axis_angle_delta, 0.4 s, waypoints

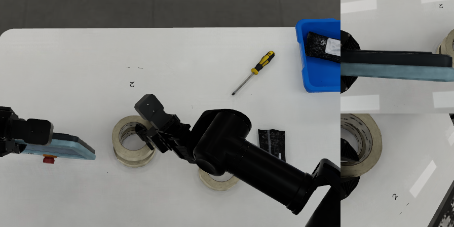R 488 126 79, 43 47 -77, 74 -67 0, 24. L 416 407 203, 17 -2 -99, -98 11 -17, 27. Camera 138 58 1154, 33 0 -94, 0 -100 0

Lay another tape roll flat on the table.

right position: 0.3 0.0 1.6; rotation: 0.17 -0.72 -0.67 1.0; gripper: 0.0
left position: 0.0 0.0 0.0; rotation: 0.11 0.88 -0.46 0.1; gripper: 0.0
